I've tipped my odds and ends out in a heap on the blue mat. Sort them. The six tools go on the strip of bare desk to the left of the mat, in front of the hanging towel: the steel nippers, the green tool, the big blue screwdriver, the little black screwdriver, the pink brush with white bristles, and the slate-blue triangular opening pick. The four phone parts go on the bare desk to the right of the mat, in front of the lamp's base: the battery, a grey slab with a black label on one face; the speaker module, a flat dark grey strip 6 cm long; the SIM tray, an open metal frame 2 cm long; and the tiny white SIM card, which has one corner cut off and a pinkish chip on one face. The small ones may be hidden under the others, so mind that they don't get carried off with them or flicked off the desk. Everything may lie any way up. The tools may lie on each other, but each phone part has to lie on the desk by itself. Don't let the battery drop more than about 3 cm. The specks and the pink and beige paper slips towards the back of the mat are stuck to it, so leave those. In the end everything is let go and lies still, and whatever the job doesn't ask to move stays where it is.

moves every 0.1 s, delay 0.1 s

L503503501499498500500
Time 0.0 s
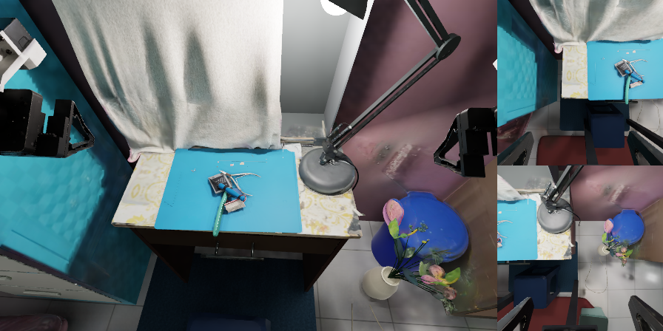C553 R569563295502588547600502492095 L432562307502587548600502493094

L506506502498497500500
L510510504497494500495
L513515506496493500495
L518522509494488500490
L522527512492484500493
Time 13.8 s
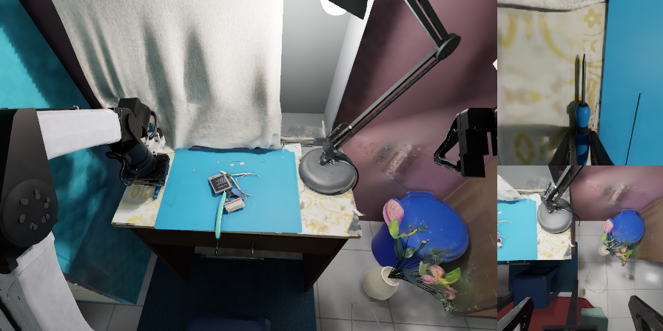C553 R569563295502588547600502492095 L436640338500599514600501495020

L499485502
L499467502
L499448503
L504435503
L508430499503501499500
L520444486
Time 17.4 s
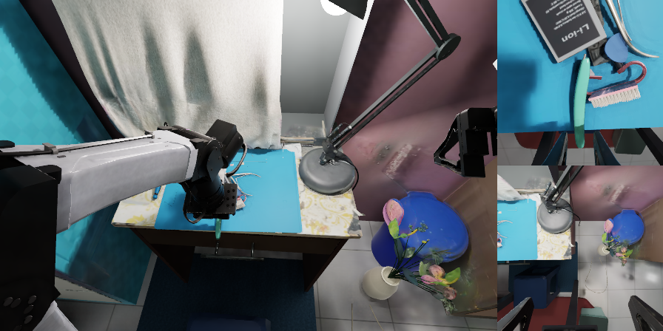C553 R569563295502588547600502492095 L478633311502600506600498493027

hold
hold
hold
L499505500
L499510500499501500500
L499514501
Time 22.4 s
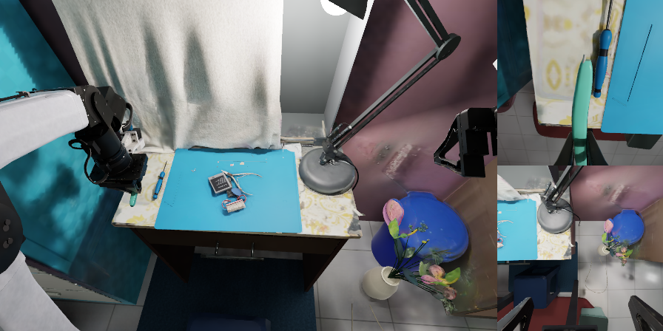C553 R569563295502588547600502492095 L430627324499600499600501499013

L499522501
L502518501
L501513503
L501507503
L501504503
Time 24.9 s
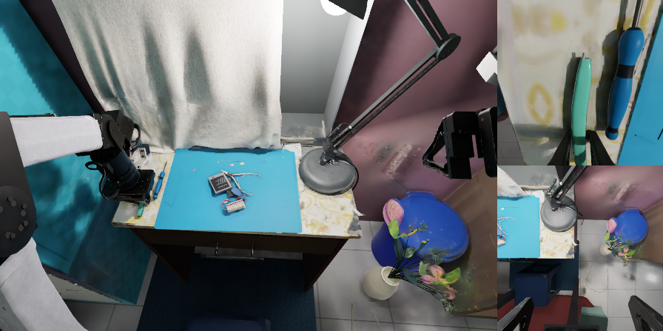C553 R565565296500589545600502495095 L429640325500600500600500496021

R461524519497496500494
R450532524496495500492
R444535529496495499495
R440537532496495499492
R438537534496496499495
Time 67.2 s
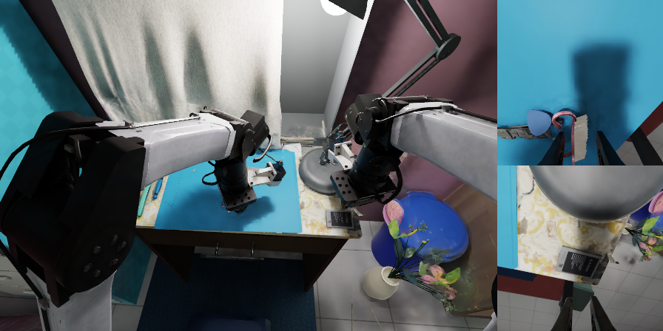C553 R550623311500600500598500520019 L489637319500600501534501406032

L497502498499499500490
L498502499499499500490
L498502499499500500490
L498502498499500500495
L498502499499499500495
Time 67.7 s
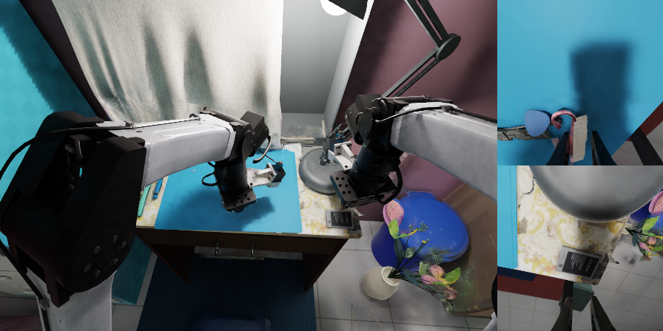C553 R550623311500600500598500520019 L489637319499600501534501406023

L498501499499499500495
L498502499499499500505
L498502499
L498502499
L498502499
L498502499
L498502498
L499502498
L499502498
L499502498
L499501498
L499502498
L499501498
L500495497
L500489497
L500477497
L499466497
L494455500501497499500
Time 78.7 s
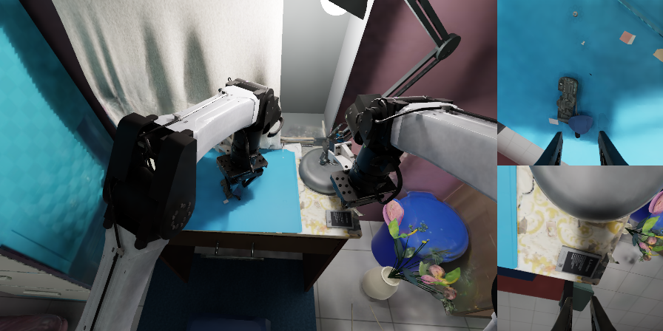C553 R550623311500600500598500520019 L488636330481597487584523548037

L499512502503501499500
L501507505504501498500
L500508504503501499500
L500508504503501499495
L500507504503501499495
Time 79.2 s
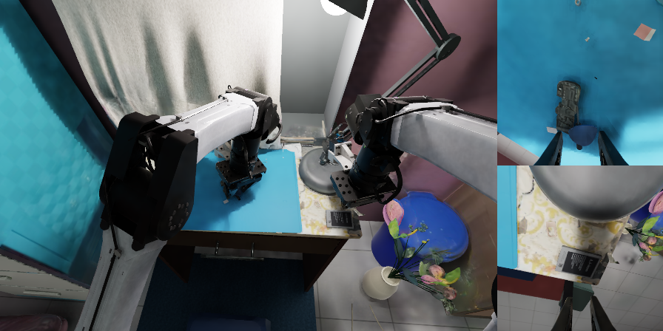C553 R550623311500600500598500520019 L488639329481597487585523548036

L500507504502501499494
L499507503501500500494
L498507503501500500494
L498506502501500500494
L498506501500500500494
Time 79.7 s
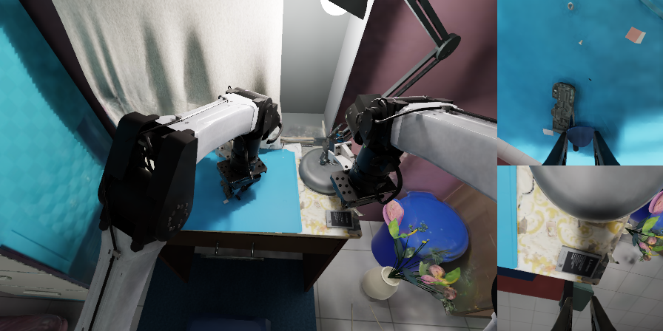C553 R550623311500600500598500520019 L488639330482598489585521548026

L498506501500500500494
L498506501500500500495
L498506501500500500495
L498506501500500500507
L498506501
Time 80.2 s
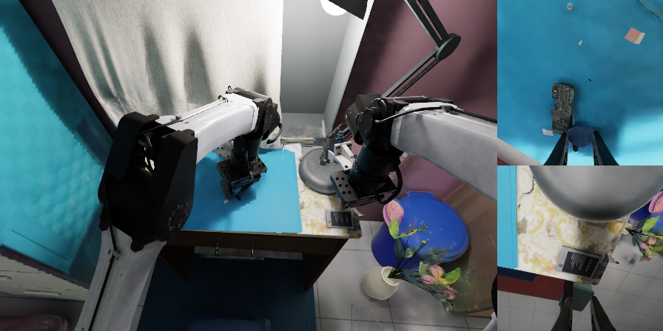C553 R550623311500600500598500520019 L488639330482598489585521548025

L498506501
L498506501
L498506501
L498506501
L498506501
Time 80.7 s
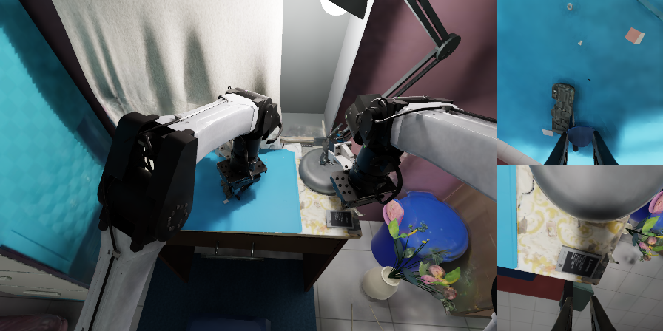C553 R550623311500600500598500520019 L488639330482598489585521548025

L498506501
L498505501
L498506501
L498506501
L498505501
L498505501
L498499501
L498493501
L498480501
L498469501
L497457501
L495451500500502500500
L488455497500504500500
L481460495500505500500
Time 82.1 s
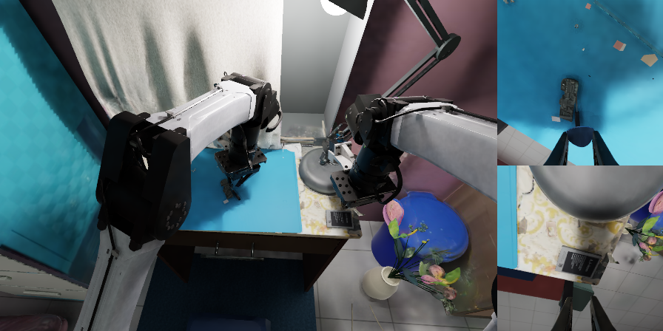C553 R550623311500600500598500520019 L488631332483598490585520549025

L469466496501508499500
L460472498502510498500
L446479501503515496500
L439484508505519494500
L432487512507523493500
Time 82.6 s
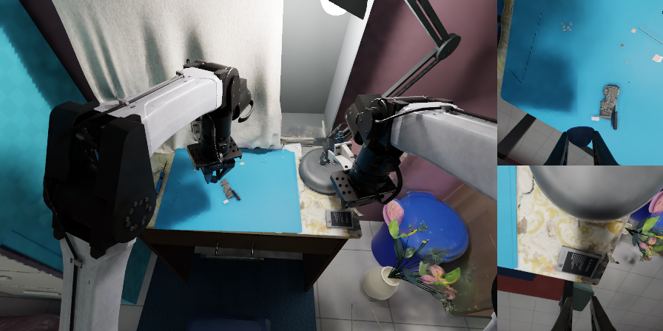C553 R550623311500600500598500520019 L472625330483598489589520541025

L429487516509526492500
L429487517509528491500
L430487518509529491500
L435489518508530490500
L439491516507530490500
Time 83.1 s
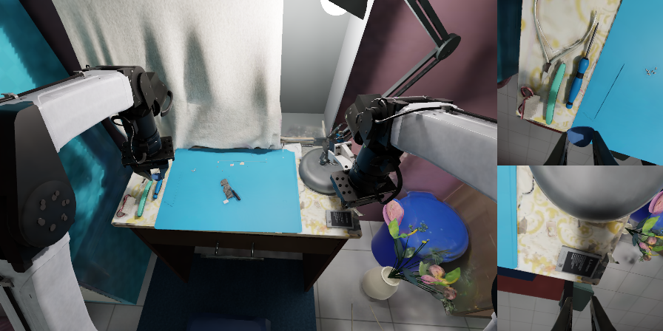C553 R550623311500600500598500520019 L438624333490599495597511522025

L455499513506527491500
L469508512506523492500
L489517512505518493500
L502527510504513494500
L509529508502509495500
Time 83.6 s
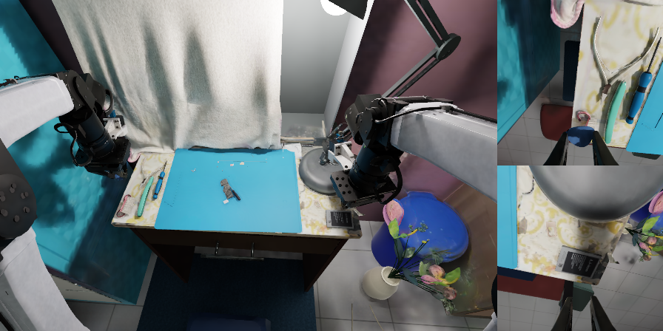C553 R550623311500600500598500520019 L417626335495600501600505501025

L509526509502505495500
L508517511504504496500
L508513511504503496500
L508510508503502496500
L508508508503502496500
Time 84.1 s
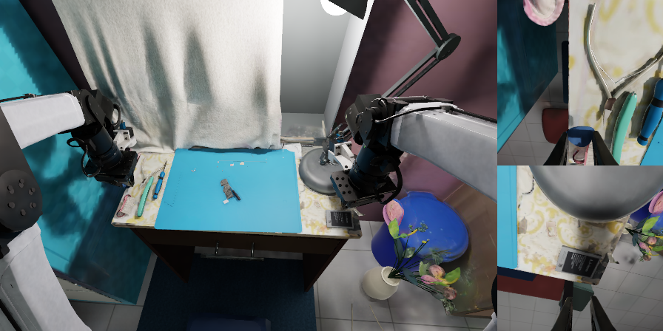C553 R550623311500600500598500520019 L418635335496600501600504496025

L509506507502502496500
L509504506502502496500
L509503506501502496500
L509502505501501496500
L509502504501501496500
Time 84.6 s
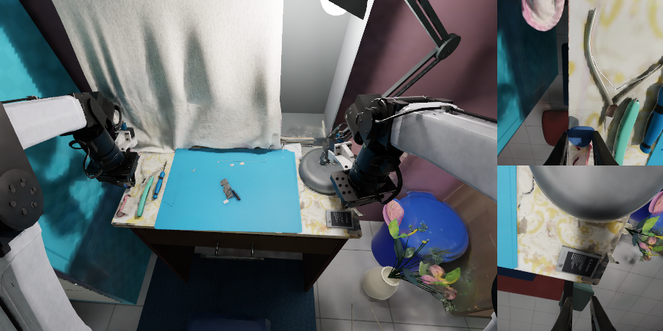C553 R550623311500600500598500520019 L418636336496600502600504495025

L509502504501501496500
L509501505501501496500
L509501504501501496500
L508501504501501496500
L508501504501501496500
L509501504501501496500
L509501505501502496500
L509501504501501496500
L511503505501501496500
L513505505501501496500
L514506505501501496500
L514507504501501496500
L514506504501501496500
L513504505501501496500
L512502505501501496514
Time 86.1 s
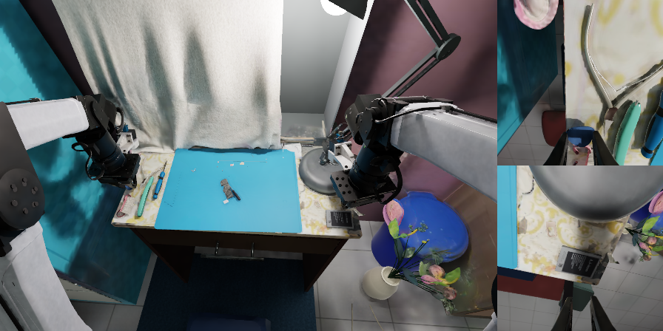C553 R550623311500600500598500520019 L418638336496600502600504495025

L512502506501501496507
L512502505501501496500
L511502505501501496500
L511502505501501496500
L511502505501501496500
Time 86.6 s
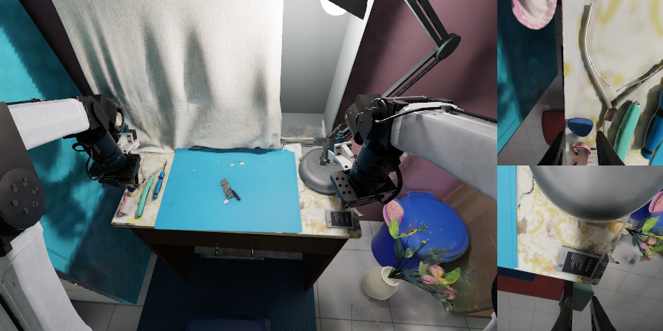C553 R550623311500600500598500520019 L418638336496600502600504495033

L511502505501501496500
L512495505501501496500
L510488505501500497500
L507468504
L504450505
L510440504502498498500
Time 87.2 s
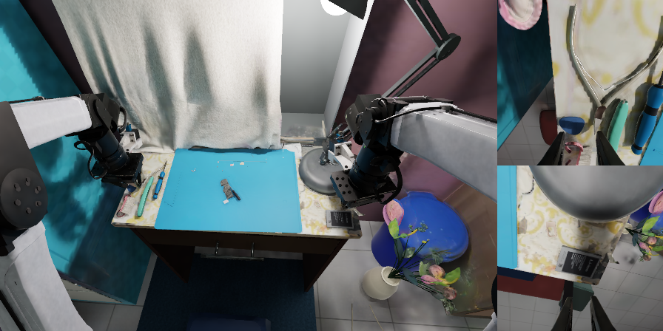C553 R550623311500600500598500520019 L420636336498600501600502494033

L517438500502496498500
L535449493501492498500
L549460489501489498500
L566472486500484498495
L575480485500479498495
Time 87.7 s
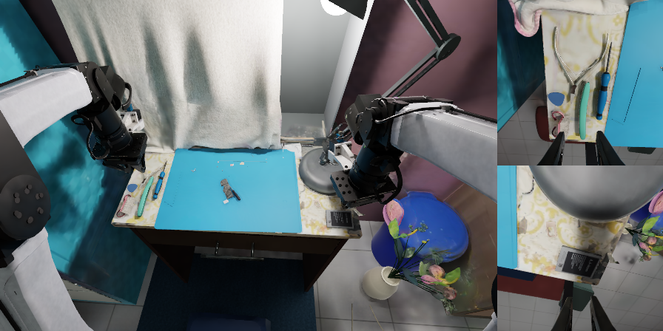C553 R550623311500600500598500520019 L431622337499600501600501500032

L579486482500474498494
L579488483500471499500
L577487484500470499495
L576485486501469499500
L570487489501470499500
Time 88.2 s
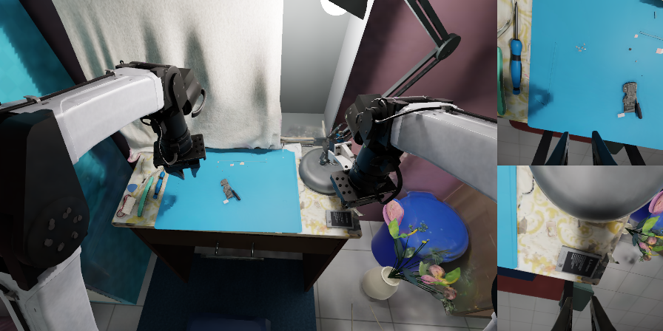C553 R550623311500600500598500520019 L465621330499600499598501522023

L566492492501471499500
L548507493499475499500
L534517494498479499500
L517522497499485500500
L508525502500489500500
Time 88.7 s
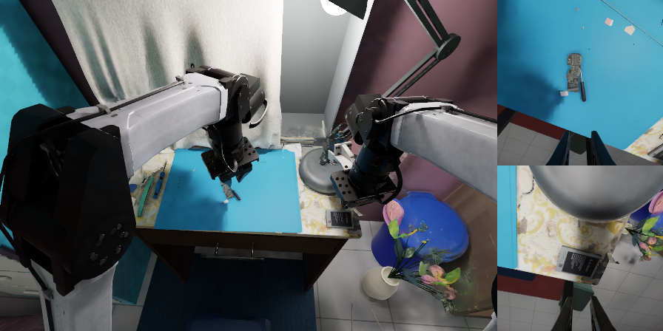C553 R550623311500600500598500520019 L488622326500600499589500545023

L503525501500494500500
L501523502501496500500
L501517502
L502513503
L502509503
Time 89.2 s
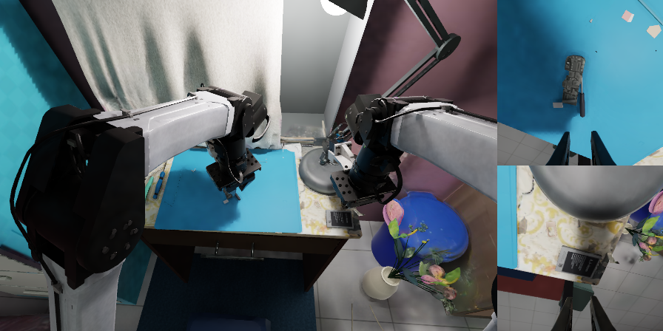C553 R550623311500600500598500520019 L489631326500600499586501551023

L501508502
L500506500
L500504500
L499502499
L499502499
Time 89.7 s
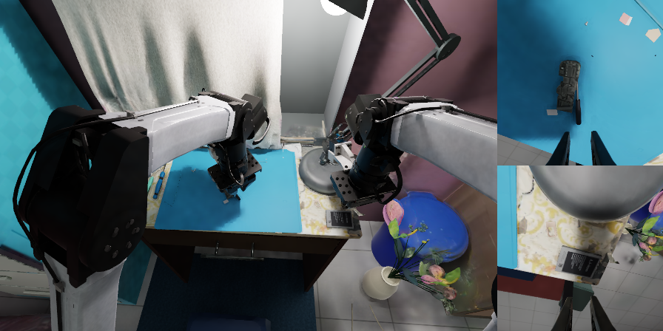C553 R550623311500600500598500520019 L489633327501600500586499552023

L499501498
L499501498
L499501498
L499501498
L499501498
L499501498
L499501498
L499501498
L499501498
L499500498
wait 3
L499505498
L499510498
L499515499
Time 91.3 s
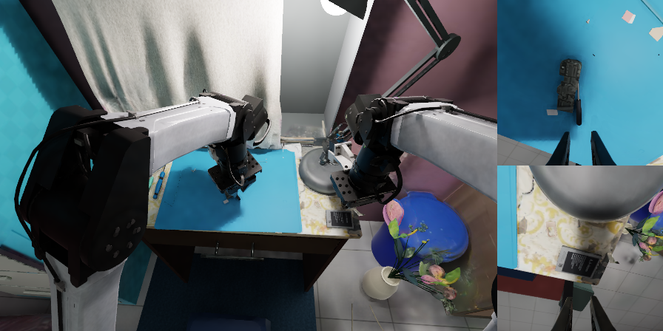C553 R550623311500600500598500520019 L489634326500600499585500552023

L500516502
L501514504
L502512506
L502508507
L502506506
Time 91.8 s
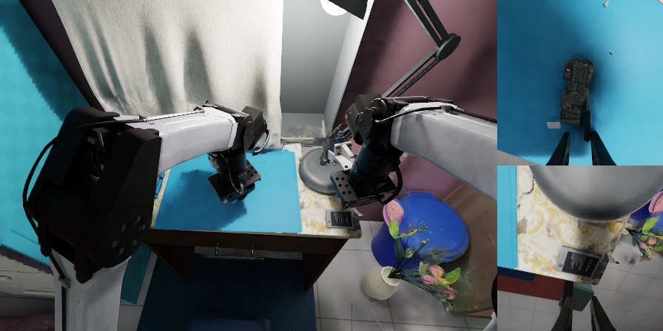C553 R550623311500600500598500520019 L488640324499600497585502552023

L502504506502500499495
L502504506502500499495
L501504505502500499490
L500504504501500500491
L499504504501500500492
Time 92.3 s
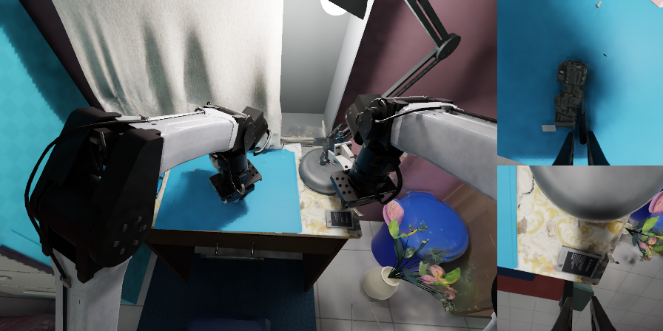C553 R550623311500600500598500520019 L489640325500600498586501552013

L500504504501500500495
L500504504501500500495
L500504504501500499495
L501504504501500499495
L501504504501500499495
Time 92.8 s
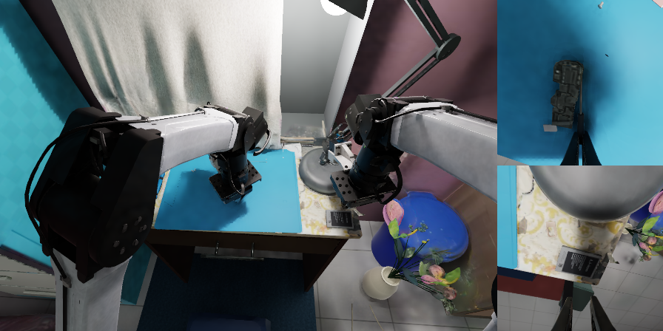C553 R550623311500600500598500520019 L489640325499600498586502552005

L501504504501500499505
L501504504
L501504504
L501504504
L500504504
L500504503
L501504503
L501504502
L502504502
L501504502
L501504502
L501504502
L501504502
L501504502
L501504502
L504500504
L506497505
L512488510
L517479514
L517467514
L513456508
L497454497500502500500
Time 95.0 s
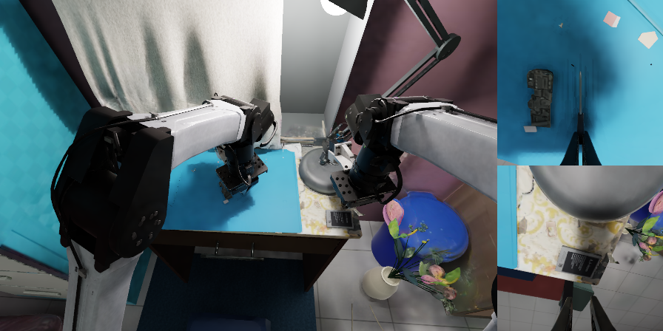C553 R550623311500600500598500520019 L493637330500600500586500551005

L485458491499503501500
L467466484498507501500
L455465483500510500500
R494499502 L435468482502514500500
R488498503501499500500 L426472483503518499500
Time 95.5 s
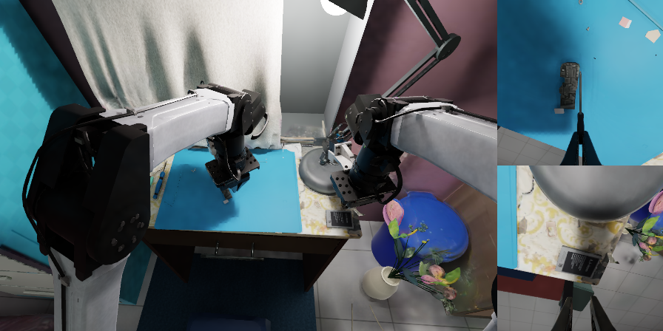C553 R550623311500600500598500520019 L485630326498600496588503547005

R474497508501498501500 L422477483504522498500
R460495512502497501500 L421480485505525498500
R440492518503496501505 L424481486506527498500
R429491519504497502505 L426482487506528498500
R423490519504497502507 L439489490506526499500
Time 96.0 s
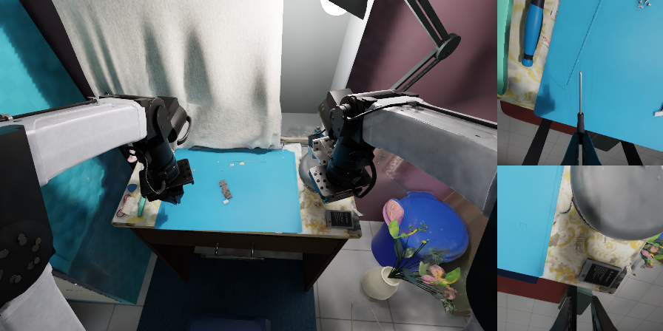C553 R537622315500600503596500526022 L451628317499600494596503529005

R422491519503498502500 L451497492506523499500
R423491518502499502505 L472507496506519500500
R423491518502499502500 L486512501506514500500
R430493515502500502500 L495510506507510500500
R436494512501500501500 L497509509507506500500
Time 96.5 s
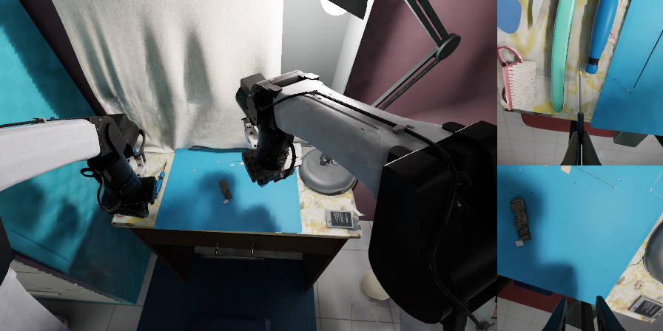C553 R504619325495599510594501535030 L435634312500600494599500511005

R449499509500500500505 L498508509505504500500
R458503507499500499505 L498508507504502500500
R472513503498501497500 L499504505503501500500
R480519501497501496500 L499501504503501500500
R490525499496501496500 L499497504
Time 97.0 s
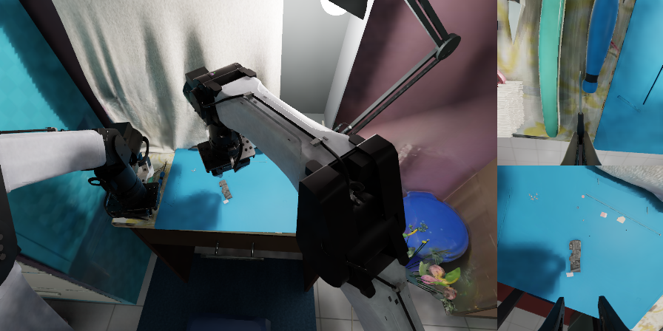C553 R483619331493599512593503538035 L435640314500600498600500507005

R494527499497501496500 L499495503
R497525500498501497500 L499494502
R497523501 L499494501
R497521501500500498500 L499494500
R497521501 L499494500
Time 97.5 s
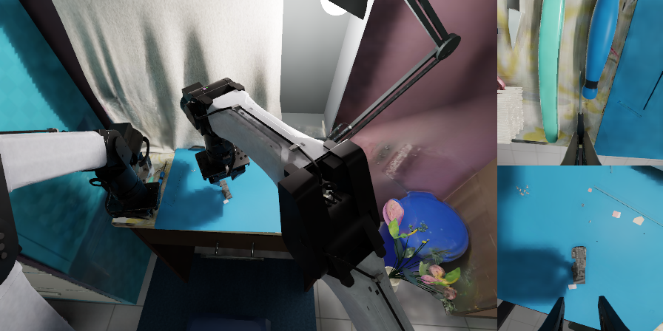C553 R482627331496600507593501537035 L435640315500600499600500507005

R496517501 L499494500
R497515501 L499494501
R497512500 L499494500
R497510500 L499494501
R497509500 L499494501
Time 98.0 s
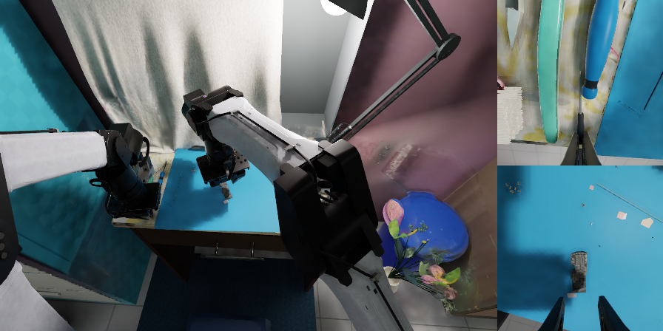C553 R482630331496600507593501537035 L435640314500600499600500506005

R498509499 L499494501
R498509499 L499494501
R498508499 L499494501
R498508499 L499494500
R498508499 L499494501
R498508499 L499494501
R498508499 L500494501
R498507499 L500494501
R498508499 L500494501
R498507499 L500494501
R498508499 L500494501
R498508499 L500494501
